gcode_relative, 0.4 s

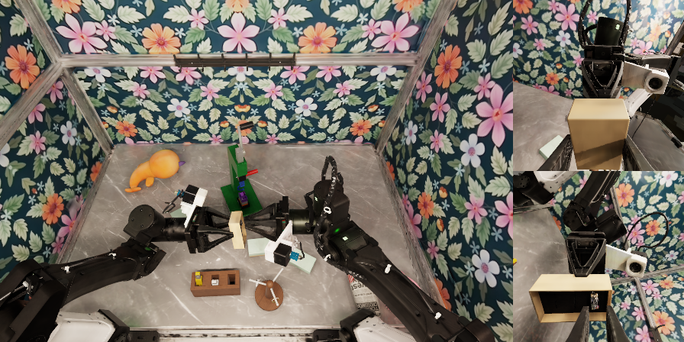R 198 -43 310, 5 99 -10, 35 8 93, 15. L 198 5 286, -4 -99 12, -92 8 37, 46. Camera -125 -60 885, 64 0 -77, -1 -100 -1

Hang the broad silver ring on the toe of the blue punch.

T1 G91 G1 X-0.1 Y0.6 Z0.1 A0.0 B0.0 C0.0 S13.7
T2 G91 G1 X0.0 Y0.0 Z0.0 A0.0 B0.0 C0.0 S42.8
